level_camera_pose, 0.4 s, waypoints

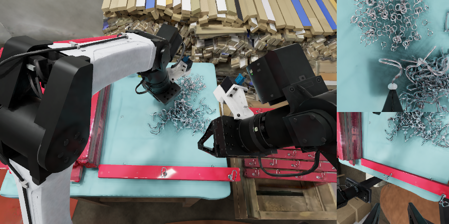R 85 392 139, -51 85 13, 86 50 12, 41. L -10 532 341, 15 98 13, 68 -1 -73, 1. Camera 569, 0 88 48, 100 0 0
R521598285449585513586550512041 L497633335515598513568499427001

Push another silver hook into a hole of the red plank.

R521598285449585513586550512042 L498624320541588523556496417000
